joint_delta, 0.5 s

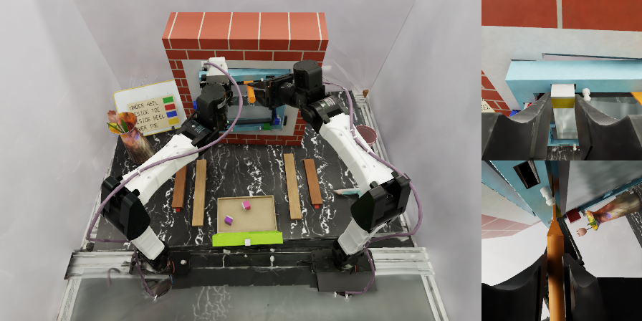R joints 24 95 99 -25 -17 101, 417 -21 393, 69 64 -34, -44 -1 -90, 18. L joints -38 94 88 5 -40 -1, 457 85 377, 100 4 -2, 4 -100 -1, 24. Camera -179 -1 964, 52 3 -85, -1 -100 -4

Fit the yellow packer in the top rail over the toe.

R505473433576516485482 L506511511505505506515
